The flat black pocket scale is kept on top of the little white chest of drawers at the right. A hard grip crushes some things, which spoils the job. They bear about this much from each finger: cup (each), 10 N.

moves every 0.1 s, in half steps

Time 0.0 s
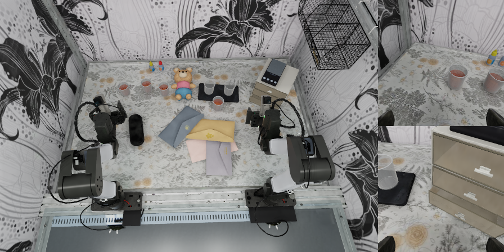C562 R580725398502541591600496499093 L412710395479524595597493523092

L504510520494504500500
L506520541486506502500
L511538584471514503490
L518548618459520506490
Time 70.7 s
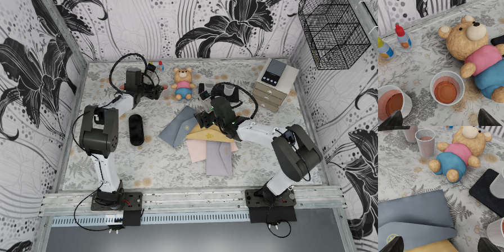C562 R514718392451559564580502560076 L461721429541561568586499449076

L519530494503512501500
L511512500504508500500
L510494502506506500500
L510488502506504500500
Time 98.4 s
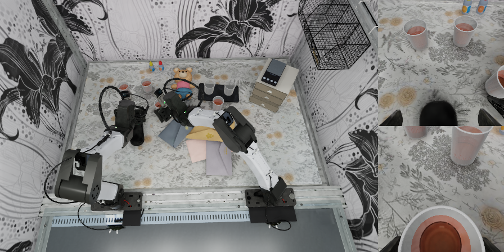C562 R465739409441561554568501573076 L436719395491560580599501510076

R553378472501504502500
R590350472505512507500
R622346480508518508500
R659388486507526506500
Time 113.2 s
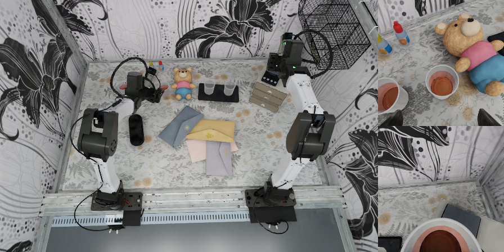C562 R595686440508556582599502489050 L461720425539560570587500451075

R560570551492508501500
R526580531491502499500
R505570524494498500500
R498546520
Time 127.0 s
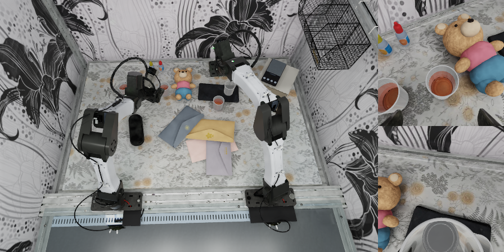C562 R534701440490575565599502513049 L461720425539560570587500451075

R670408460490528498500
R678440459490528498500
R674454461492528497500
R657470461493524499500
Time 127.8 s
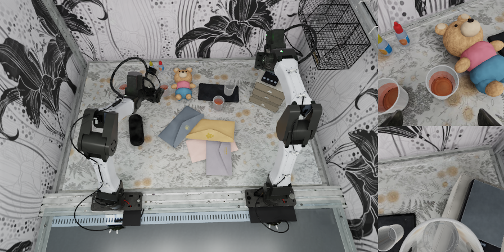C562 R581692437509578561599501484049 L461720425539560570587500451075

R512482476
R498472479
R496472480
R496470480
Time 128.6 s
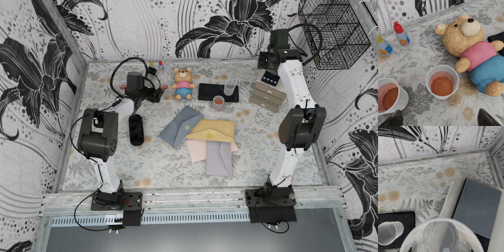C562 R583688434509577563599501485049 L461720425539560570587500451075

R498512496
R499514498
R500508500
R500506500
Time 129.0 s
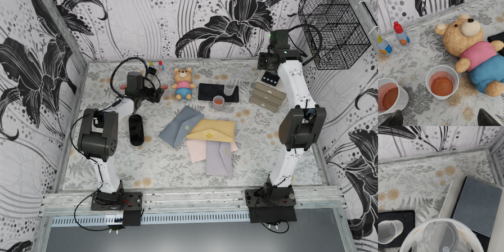C562 R583689434509578562599501485049 L461720425539560570587500451075

R500506500
R501506502
R501506502
R499506503
R499504503
R501504502
R501504502
R499504503
R499504503
R499504503
R499504503
R499504503
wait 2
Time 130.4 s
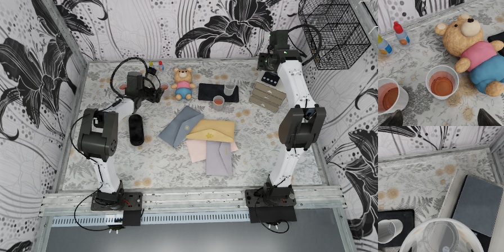C562 R583690434509578562599501485049 L461720425539560570587500451075

hold
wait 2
R520500511501504502500
R538500519501506502500
R570504534500512500500
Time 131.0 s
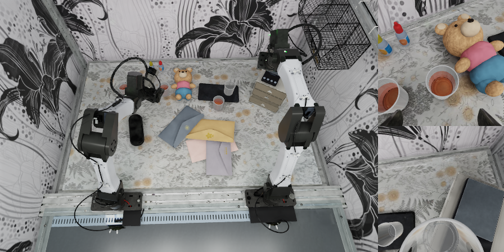C562 R584690436509578562599502484049 L461720425539560570587500451075

R600508539500516500500
R596522534499516498500
R576536523497512499500
R536538509
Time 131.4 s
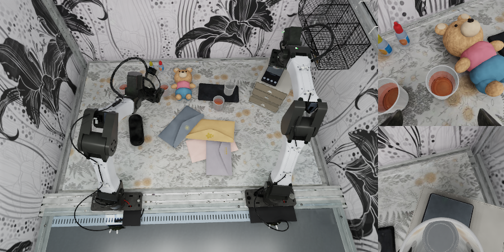C562 R599694441515579560597501475049 L461720425539560570587500451075

R514534507
R505520507
R504512505
R504498505
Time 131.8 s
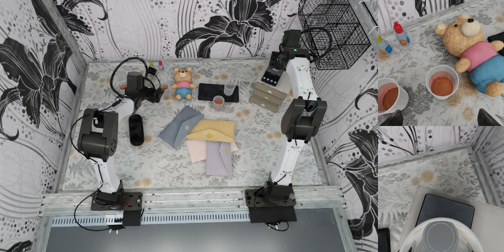C562 R600698442515579559597501474049 L461720425539560570587500451075

R503498503
R504500500
hold
R501498497502500499531
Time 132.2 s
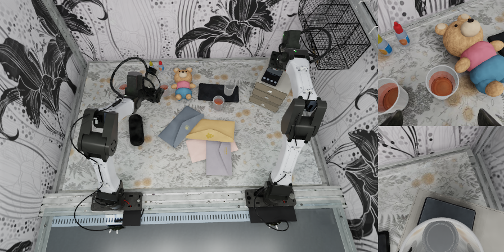C562 R600698443515578561597501475056 L461720425539560570587500451075

R500496494500500500531
R500492496500500500518
R499484498
R499484498
R499484498
R496472480
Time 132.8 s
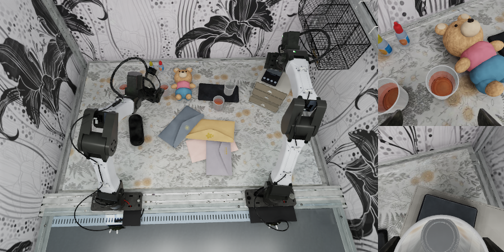C562 R600700442515579560597501475080 L461720425539560570587500451075

R491462463
R479448429
R471444404
R453456392
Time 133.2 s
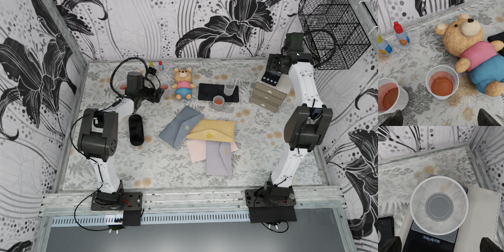C562 R597691431514577562597501476080 L461720425539560570587500451075

R442468392
R449490408
R461504427494506500500
R485514459494508500500
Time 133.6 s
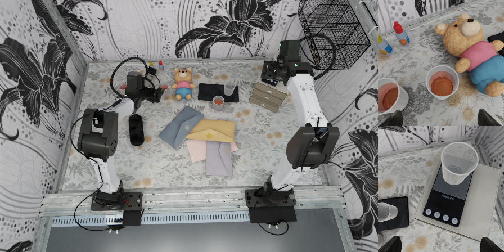C562 R588685417512576563598502479080 L461720425539560570587500451075

R498522479494510500500
R505522491494510500500
R506520493496508500500
R504518494496506500500
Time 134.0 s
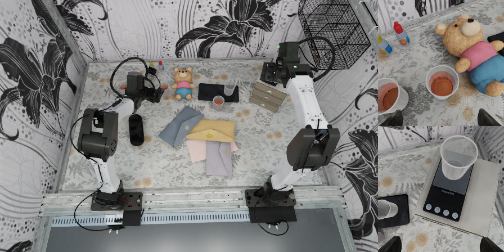C562 R588686416513577562597502477080 L461720425539560570587500451075

R504516494496506500500
R503510497
R502506499
R500506500
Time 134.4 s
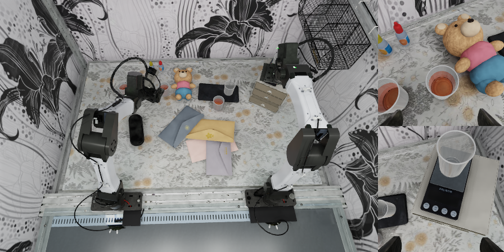C562 R588687416515577562597502475080 L461720425539560570587500451075

R500506500
R499506498
R500506500
R500506500
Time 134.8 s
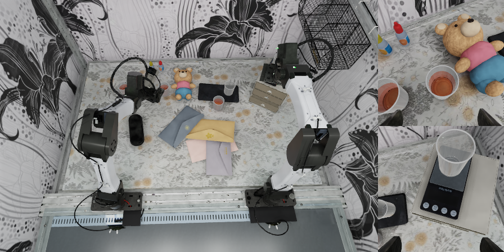C562 R588687415515578561597502475080 L461720425539560570587500451075

hold
hold
hold
hold
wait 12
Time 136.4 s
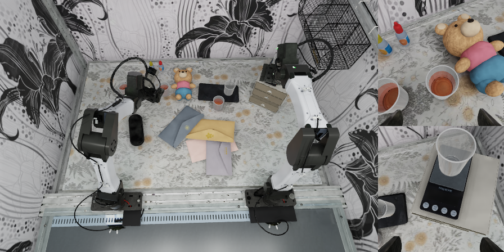C562 R588687416515578561597501475080 L461720425539560570587500451075

hold
hold
hold
hold
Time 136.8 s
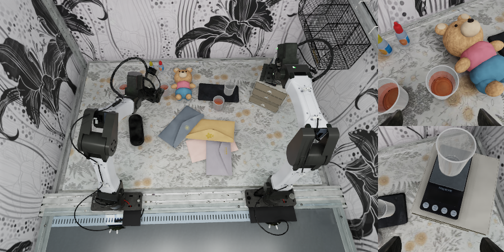C562 R588687416515578561597501475080 L461720425539560570587500451075

done
